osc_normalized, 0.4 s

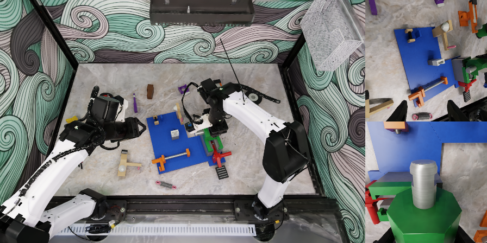R 295 -126 116, 2 2 -100, 96 28 2, 58. L 251 155 201, 43 -45 -78, 0 -87 50, 51. Camera -90 0 890, 48 -1 -88, 0 -100 1

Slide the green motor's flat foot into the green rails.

[0.000, 0.001, 0.004, 0.020, -0.043, -0.003, 0.65, 0.000, 0.000, 0.000, 0.000, 0.000, 0.000, -0.09]
